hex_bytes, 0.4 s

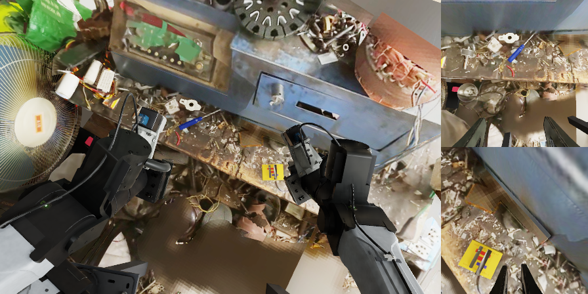R 161 656 158, -20 80 56, 88 -11 46, 17. L -125 570 147, 22 81 54, 92 0 -38, 63. Camera 708, 0 96 29, 100 0 0

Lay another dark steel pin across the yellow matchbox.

7368B17C296D85B4B8D098008008008008008004F5
